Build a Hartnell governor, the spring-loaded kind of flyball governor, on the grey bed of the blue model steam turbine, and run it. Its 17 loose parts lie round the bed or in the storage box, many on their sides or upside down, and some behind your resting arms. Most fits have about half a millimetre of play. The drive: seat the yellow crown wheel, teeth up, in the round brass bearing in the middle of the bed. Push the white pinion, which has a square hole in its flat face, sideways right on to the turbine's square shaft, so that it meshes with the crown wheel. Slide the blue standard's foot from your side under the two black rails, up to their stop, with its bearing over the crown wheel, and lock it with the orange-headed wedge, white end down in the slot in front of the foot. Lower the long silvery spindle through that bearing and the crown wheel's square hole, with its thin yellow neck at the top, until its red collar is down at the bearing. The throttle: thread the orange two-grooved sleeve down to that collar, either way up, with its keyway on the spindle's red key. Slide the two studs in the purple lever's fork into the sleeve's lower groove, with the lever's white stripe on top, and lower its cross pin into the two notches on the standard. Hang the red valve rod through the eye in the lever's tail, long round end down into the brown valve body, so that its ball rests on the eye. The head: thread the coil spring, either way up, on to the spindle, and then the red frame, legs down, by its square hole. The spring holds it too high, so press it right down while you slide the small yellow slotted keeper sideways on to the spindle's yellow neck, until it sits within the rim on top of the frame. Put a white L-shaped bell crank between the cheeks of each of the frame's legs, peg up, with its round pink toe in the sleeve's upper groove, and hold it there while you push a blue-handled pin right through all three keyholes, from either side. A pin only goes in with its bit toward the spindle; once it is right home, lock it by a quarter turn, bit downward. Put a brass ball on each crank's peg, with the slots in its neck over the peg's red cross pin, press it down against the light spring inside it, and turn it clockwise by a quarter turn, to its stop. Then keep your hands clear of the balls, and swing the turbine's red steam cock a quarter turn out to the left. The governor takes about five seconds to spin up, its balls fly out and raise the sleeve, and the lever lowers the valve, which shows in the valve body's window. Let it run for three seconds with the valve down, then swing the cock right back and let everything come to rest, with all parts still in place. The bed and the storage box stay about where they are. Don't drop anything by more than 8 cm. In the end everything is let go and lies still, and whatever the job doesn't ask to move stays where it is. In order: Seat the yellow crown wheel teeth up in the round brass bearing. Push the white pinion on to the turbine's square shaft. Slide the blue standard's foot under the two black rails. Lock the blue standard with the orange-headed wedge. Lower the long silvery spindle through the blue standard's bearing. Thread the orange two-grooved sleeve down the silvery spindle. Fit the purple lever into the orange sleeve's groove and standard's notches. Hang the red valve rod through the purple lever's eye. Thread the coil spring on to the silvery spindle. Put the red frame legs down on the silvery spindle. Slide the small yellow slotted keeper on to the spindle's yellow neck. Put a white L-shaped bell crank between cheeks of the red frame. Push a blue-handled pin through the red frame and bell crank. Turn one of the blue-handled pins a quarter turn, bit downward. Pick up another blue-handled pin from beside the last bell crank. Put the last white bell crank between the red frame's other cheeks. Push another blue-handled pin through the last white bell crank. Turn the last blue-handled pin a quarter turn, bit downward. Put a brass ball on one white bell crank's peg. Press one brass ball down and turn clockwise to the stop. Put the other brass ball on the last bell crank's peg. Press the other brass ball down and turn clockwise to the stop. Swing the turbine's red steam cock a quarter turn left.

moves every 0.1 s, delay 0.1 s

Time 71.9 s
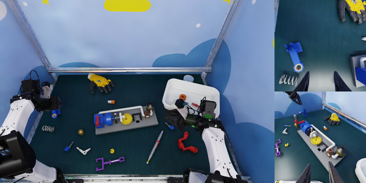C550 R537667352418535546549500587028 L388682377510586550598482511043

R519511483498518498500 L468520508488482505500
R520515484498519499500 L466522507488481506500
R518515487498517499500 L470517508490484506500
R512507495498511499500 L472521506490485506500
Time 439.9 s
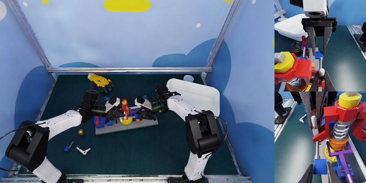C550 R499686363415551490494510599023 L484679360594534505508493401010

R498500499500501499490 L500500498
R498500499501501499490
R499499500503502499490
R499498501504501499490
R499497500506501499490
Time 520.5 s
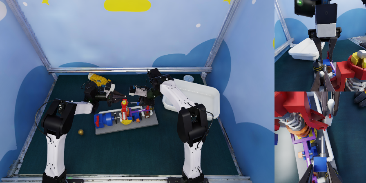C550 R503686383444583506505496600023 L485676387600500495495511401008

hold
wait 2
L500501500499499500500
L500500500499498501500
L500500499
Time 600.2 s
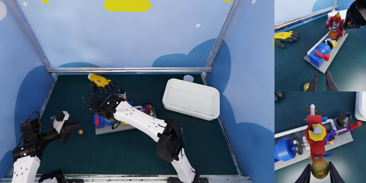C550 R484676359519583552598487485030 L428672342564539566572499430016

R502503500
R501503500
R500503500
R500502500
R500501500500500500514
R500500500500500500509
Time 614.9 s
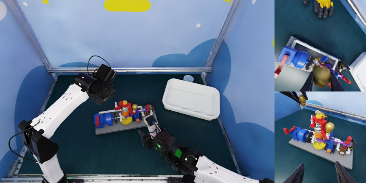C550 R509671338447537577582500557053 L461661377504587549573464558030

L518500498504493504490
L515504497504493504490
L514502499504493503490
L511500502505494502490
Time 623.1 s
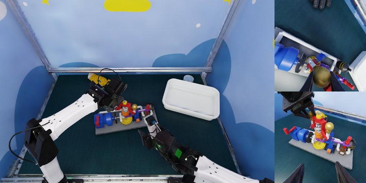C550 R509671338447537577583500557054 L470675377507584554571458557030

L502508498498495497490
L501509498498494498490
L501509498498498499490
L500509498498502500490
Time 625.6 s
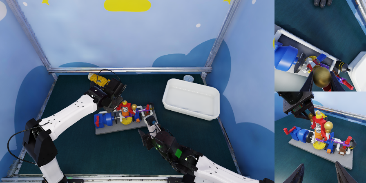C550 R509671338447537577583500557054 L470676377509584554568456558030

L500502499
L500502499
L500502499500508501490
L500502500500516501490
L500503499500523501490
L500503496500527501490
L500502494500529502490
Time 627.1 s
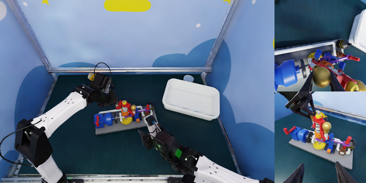C550 R509671338447537577583500557054 L471676378542582538589454501030

L499503492501531503490
L499503492501530503490
L499503491501530503490
L499503492500530503490
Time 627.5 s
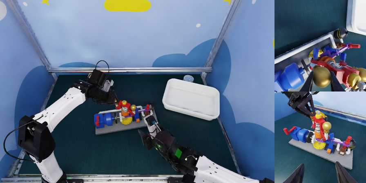C550 R509671338447537577583500557054 L471676378550582526586455476030

L499503491500530503490
L498503491501530503490
L498503490501530503490
L497503490501531503490
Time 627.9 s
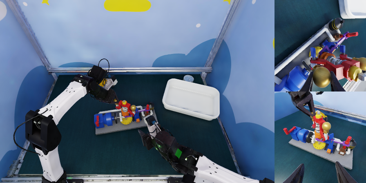C550 R509671338447537577583500557054 L471676379555583512576456453030

L497503490500531502490
L497503490500530502490
L497503489500530502490
L496503489500522503490
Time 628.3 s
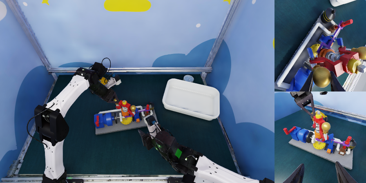C550 R509671338447537577583500557054 L471676379557582497560456433030

L495503490500514503490
L495503490500508503490
L496503493500504503490
L498503497500502502490
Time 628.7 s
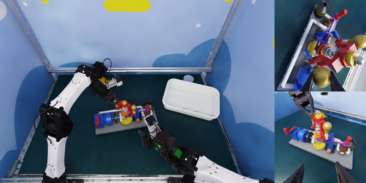C550 R509671338447537577583500557054 L471676377556582490550457425030

L498503497
L498503498
L498503498
L498503497500505502490
L498503497500508502490
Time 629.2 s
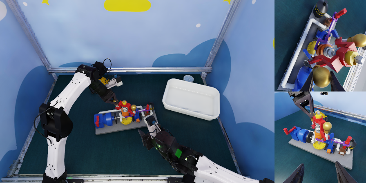C550 R509671338447537577583500557054 L471676377556582489550457425030

L498503497500510502490
L498503496501511502490
L497503496500508502490
L497503496500506503490
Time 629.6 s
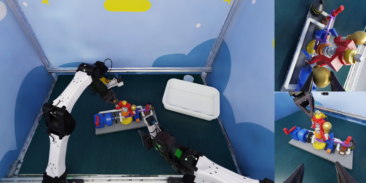C550 R509671338447537577583500557054 L471676377555583486543457421030

L498503496500503503490
L498503496499502502490
L498503496499502503490
L498503496499502503490
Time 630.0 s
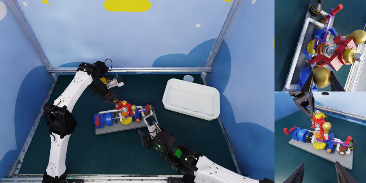C550 R509671338447537577583500557054 L471676377554583485541458419030

L497503496499502503490
L497503496
L498503496
L498503496
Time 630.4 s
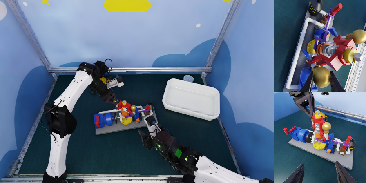C550 R509671338447537577583500557054 L471676377554583484541458419030

L498503496
L499501498499500501514
L500500501500499500511
L501500501500499500510
L502496503
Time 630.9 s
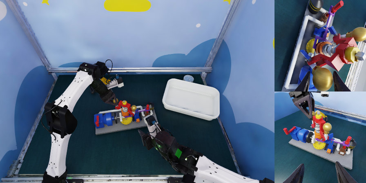C550 R509671338447537577583500557054 L470678376553583482541457420041

L502492504503499498500
L503491504503499497500
L502491504504499497500
L503490504504499497500
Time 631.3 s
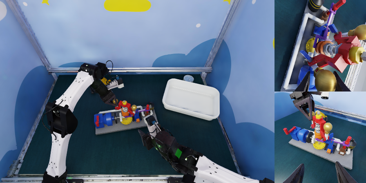C550 R509671338447537577583500557054 L470679376552583481541456420041

L503490504504499497500
L503489504504499497500
L502489503504499498500
L502489502503500498500
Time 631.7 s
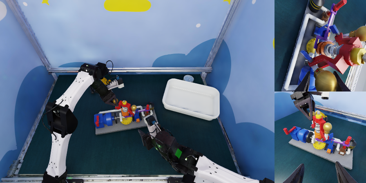C550 R509671338447537577583500557054 L470679377553583482541456420041

L501489501503500498500
L501490500502500498500
L501492500
L500495499
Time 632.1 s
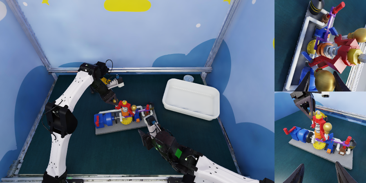C550 R509671338447537577583500557054 L471678377554583484541457419041

L500497499
hold
hold
hold
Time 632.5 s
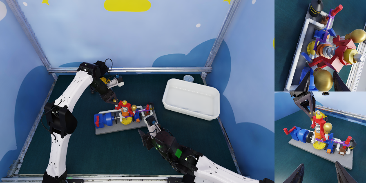C550 R509671338447537577583500557054 L471677378555582484540458419041

hold
hold
hold
hold
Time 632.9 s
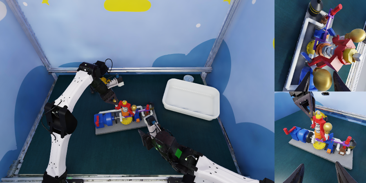C550 R509671338447537577583500557054 L471676377554582484540457419041

R500500500500500500480 L500501498499499500506
R500500500500500500480 L500500496498497501506
R500500500500500500488 L500500493496494501500
L499499490495492502500
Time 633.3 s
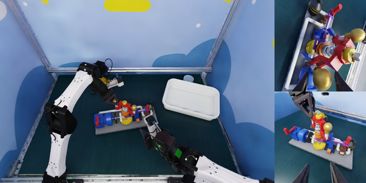C550 R509671338447537577583500557035 L471676377554582484542457420046

L500498488494490502500
L502498487493488502500
L503500487492487502500
L503501488491487502500
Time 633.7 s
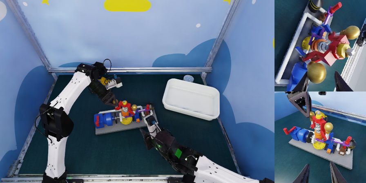C550 R509671338447537577583500557034 L470675372554582483550452428046

L505501489491487502500
L506502490491486502500
L507502488491486503500
L507502487491486503500
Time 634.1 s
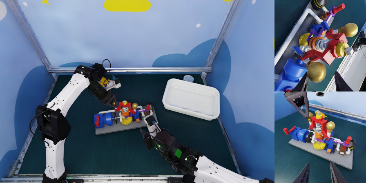C550 R509671338447537577583500557034 L470674370555582484560448440046

L508503487490487503500
L509503488490487502500
L509503490491488502500
L510504491492488502500
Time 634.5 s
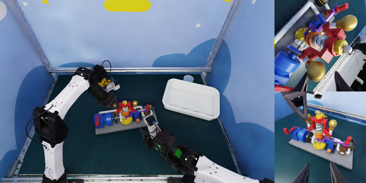C550 R509671338447537577583500557034 L471674366555582484569444454046

L509504492494491502500
L509504494495493501500
L506504498498495500500
L503505501
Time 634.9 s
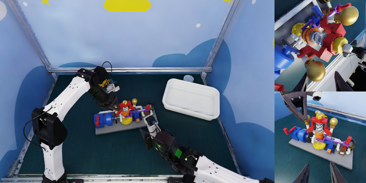C550 R509671338447537577583500557034 L473673363555582483574443465046

L500503503
L496500504
L492495504
L488490504
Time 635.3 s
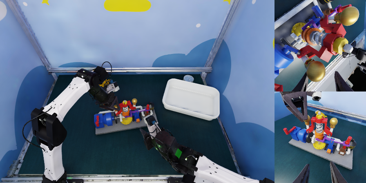C550 R509671338447537577583500557034 L473673363555582484575443467046

L483484505
L480482503
L476493495500499508500
L473506487499497515500
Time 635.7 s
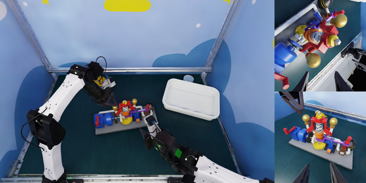C550 R509671338447537577583500557034 L468666365557581488574443466046

L475517482500494521500
L476519481503491525500
L480519483507489525500
L482521489509487525500
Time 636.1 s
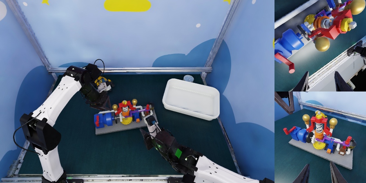C550 R509671338447537577583500557034 L462667358544589489584455470046

R495509511500505500500 L483520496511486522500
R490517522500510500500 L484519503512485519500
R487523529500513501500 L485517505512486517500
R489525531501516503500 L486515506513486515500
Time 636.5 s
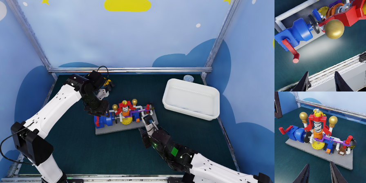C550 R506675342452540578585498553034 L459671352527596499593473476046

R492523531503517505500 L486514506514486514500
R494519529504516507500 L486513505514486513500
R497523527504516507500 L486511506515486512500
R499527525505516507500 L487510507516485511500
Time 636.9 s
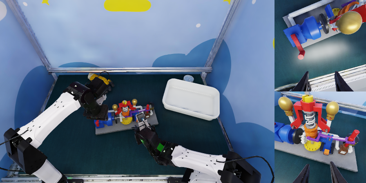C550 R502687350464543583591496541034 L457673349516598510598485484046

R501527523505516506500 L487510507516486510500
R504525520505514506500 L485510507518484510500
R506520518505512507500 L484510507520482510500
R508517516505511507500 L483509507522481508500
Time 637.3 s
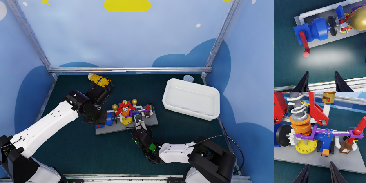C550 R501698356474541587595496530034 L454676347507597523600494493046

R508517513504510505500 L484507509522482507500
R507514510504508504500 L485505511520484505500
R506509507503506504500 L487507512520485504500
R506506506503504503500 L487509511519486504500
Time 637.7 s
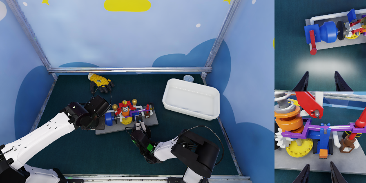C550 R501704360480538590597497523034 L451678345499592538600498505046

R506504505502503503500 L488510510517488504500
R506506503501503501500 L490507511516489503500
R506508502 L492507512513491503500
R506509502 L493508511510493503500
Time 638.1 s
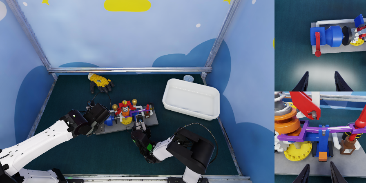C550 R501705361480536591598500521034 L449680344495588548599498514046

R505510503 L494509510508495503500
R505508503 L495508509506496503500
R505506502 L495506508506497503500
R504503501 L496503508505497504500
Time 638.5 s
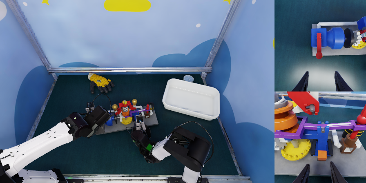C550 R502707362481536591598499521034 L448682345494586551599497516046

R504503501 L495504507505497504500
R504503500 L494503507505497504500
R504504500 L494503507505498504500
R504504500 L495503506504498504500
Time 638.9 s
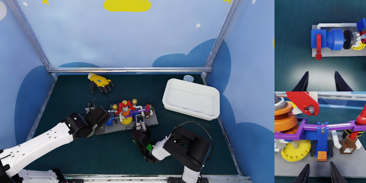C550 R502706362481536591598500520034 L448683346494585552598497517046

R504504500 L496502504503499503500
R504502499 L498501503
R503502499 L499502501
R502501499
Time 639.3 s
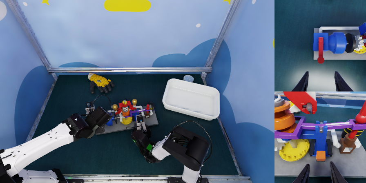C550 R502707362482536591598499520034 L447683347491583555598499519046

hold
L500502499
L500502499
L500502499
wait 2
R499499503501500501500
R499498507502500501500
R498499510503500501500
R496500511503500501500
